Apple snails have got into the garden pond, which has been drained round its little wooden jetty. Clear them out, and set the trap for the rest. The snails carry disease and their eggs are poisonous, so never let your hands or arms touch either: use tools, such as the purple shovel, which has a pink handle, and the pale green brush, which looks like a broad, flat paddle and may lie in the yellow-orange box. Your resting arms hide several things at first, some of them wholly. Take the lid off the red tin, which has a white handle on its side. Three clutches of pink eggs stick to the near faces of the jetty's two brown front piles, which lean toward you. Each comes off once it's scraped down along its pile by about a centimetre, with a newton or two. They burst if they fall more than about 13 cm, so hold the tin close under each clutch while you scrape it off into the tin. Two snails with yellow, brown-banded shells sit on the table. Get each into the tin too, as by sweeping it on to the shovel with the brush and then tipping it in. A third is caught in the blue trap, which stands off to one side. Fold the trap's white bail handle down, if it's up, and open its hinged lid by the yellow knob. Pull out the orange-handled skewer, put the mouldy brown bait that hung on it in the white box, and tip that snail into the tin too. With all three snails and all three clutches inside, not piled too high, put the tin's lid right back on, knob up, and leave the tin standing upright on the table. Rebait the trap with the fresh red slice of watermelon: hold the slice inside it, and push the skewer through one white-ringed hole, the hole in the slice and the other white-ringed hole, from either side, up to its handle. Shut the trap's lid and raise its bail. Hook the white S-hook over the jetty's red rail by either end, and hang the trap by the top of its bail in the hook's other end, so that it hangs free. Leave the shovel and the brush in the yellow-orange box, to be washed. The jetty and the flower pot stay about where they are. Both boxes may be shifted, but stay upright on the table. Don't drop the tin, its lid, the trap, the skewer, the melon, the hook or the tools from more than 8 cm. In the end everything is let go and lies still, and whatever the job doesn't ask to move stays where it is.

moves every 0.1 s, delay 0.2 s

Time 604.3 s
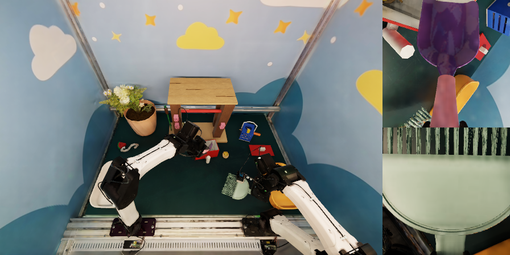C550 R578693306490599508548498588022 L525681358570567525546431556022

L502481493499503490490
L502482492500504491490
L501484492500504492490
L500485492500504493490
L501486494500503494490
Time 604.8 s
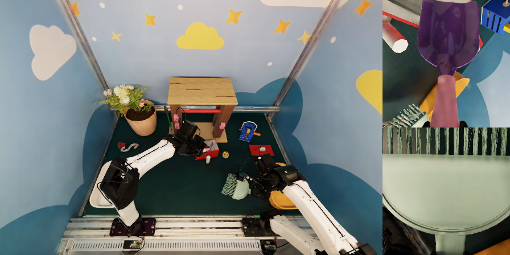C550 R578693306490599508548498588022 L525680357573564524541431559022

L502490496501503496490
L502496497
L500502498
L499503499
hold
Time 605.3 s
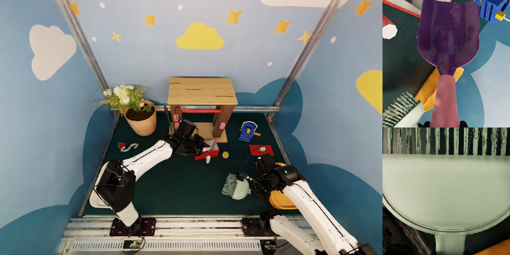C550 R578693306490599508548498588022 L526676356577559522539428558022

hold
hold
R510498501502506501490 L500485500
R521495502504513502490 L500470499
R520495502504513503490 L500467499
R521494500505513504490 L501470491506502507490
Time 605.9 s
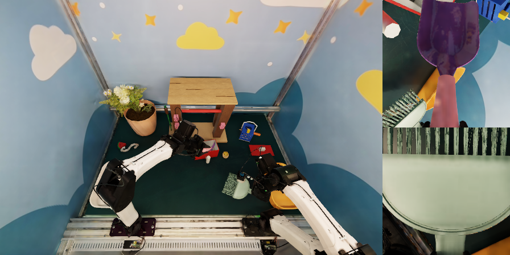C550 R581692307491599510555496583021 L526675356577560521540429558022

R522494499505513505490 L500483480508504514490
R527492500506517506490 L499495474510505520490
R528492502507517506490 L500501470512506522490
R526494503508515506490 L496504473513505523490
R525496505509515506490 L494504476514505524490
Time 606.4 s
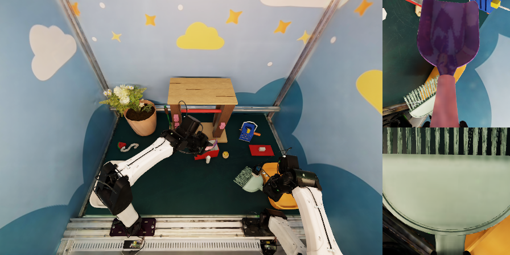C550 R595690308493598521578492562021 L528666349572566522551429548022

R525503506509515506490 L493502478515505524490
R527507509510515506490 L494502479516505524490
R528515510510516506490 L497509481516504524490
R528522511510517506490 L499516484516504525490
R529525511511517506490 L505527489516504525490
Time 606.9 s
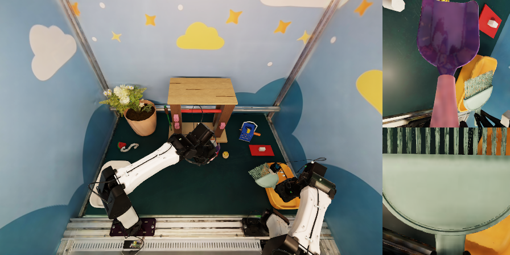C550 R608690308497595531593492535022 L530666338557578527572437530022

R531524513512518505490 L511537494516503526490
R530524514512517504490 L516545499515503526490
R527525514512515503490 L518546501515502524490
R521522513510513502490 L515537505514501520490
R514524511509509501490 L515534505514501518490
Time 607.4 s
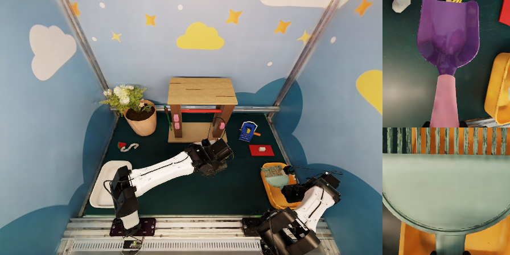C550 R620701309499593538600497509022 L537677331539585535588454514022

R508525511507505500490 L518533505515502518490
R504526509506503501490 L517532504514502517490
R502526507505502501490 L518537502514503518490
R502524507505501501490 L516537503514503518490
R500523507505500500490 L515534504513503517490
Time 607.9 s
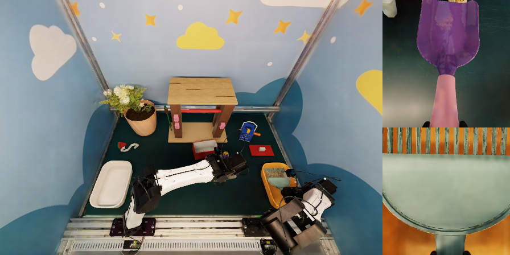C550 R623711311501591541600498501022 L546689330526586543595469504022

R500516507505500501490 L508525504511501514490
R499514506505500500490 L504521504510501514490
R499512506505500500490 L502518504510500513490
R496514505504500501490 L503519503509501513490
R495513504503500502490 L501521501508501513490
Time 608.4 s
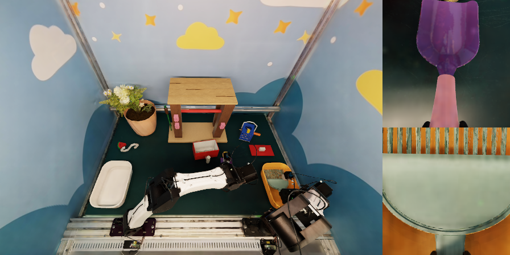C550 R624717311503591542600497500022 L553697331520585550598478498022

R495510504503500502490 L498521501508501513490
R496509504503500502490 L497518502507500512490
R495509504503499502490 L498516502507500511490
R493510503503499503490 L498516502507500511490
R493510503503499503490 L498517501507500511490
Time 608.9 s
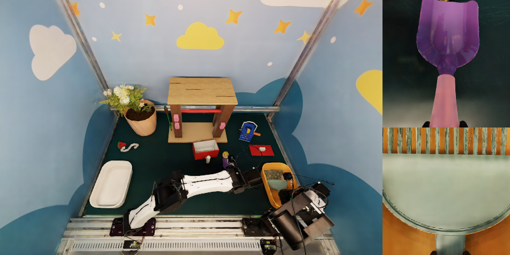C550 R625720312504590543600496499021 L556701330516584552599484496022

R493509503503499503490 L496516501507500511490
R493507503503499502490 L494514502506500510490
R493505503503499502490 L492511502505500509490
R492504503503499502490 L492509503505500508490
R492503503503499502490 L492509503505499508490
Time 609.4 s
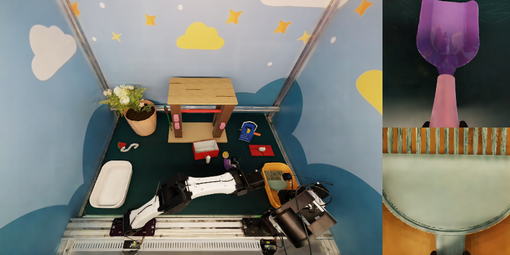C550 R625722312503590543600497499022 L557703330514583554599487494022

R492503502503499503490 L492509503505499508490
R493502502502500502490 L493509502504499507490
R494502501 L495507501503500505490
R496501501 L497503500502500503490
R497501500
